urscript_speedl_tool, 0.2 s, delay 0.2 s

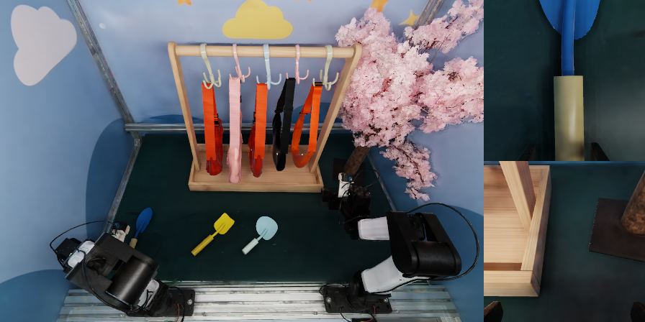R 380 800 509, 1 47 88, 100 1 -1, 96. L -404 848 272, 5 90 43, 99 0 -10, 41. Camera 870, 0 77 64, 100 -1 0

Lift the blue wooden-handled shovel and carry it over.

speedl(in_tool([0.000, 0.000, 0.000, 0.00, 0.00, 0.00]), a=5) # right
rq_move(1) # right
speedl(in_tool([-0.001, -0.002, -0.002, 0.00, 0.00, 0.00]), a=5) # left
rq_move(144) # left
